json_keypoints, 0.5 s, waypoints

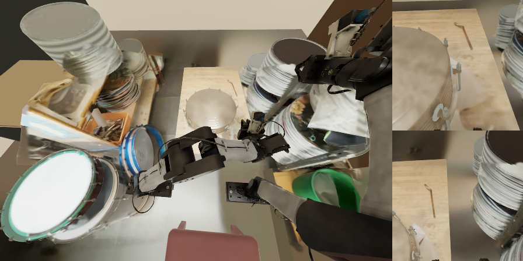R 374 -323 351, 86 1 -51, 0 -100 -1, 30. L 311 -212 114, 96 7 -27, 6 -100 -4, 24. Camera 8 -5 600, 45 6 -89, 6 -100 -3
{"right": {"points": [271.2, -323.5, 412.8, 374.3, -297.8, 351.8, 374.3, -347.4, 351.1]}, "left": {"points": [195.4, -219.8, 146.6, 312.0, -233.8, 113.4, 309.4, -189.5, 115.0]}}

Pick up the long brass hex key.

{"right": {"points": [271.2, -323.3, 412.9, 374.3, -297.5, 351.7, 374.2, -347.6, 351.0]}, "left": {"points": [194.3, -219.3, 140.4, 311.4, -232.6, 108.1, 308.2, -187.0, 110.3]}}
